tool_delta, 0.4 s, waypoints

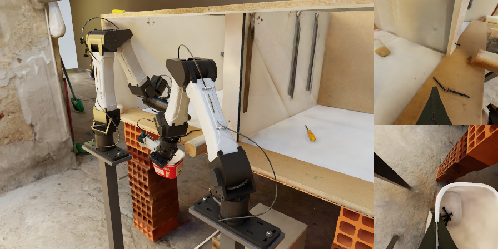R -111 503 993, -29 80 53, 54 -32 78, 3. L 3 354 1109, 90 40 -18, -20 2 -98, 0. Camera 428, 0 33 94, 100 1 0

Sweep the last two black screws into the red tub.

R486498466493484514497 L479480545519493483500
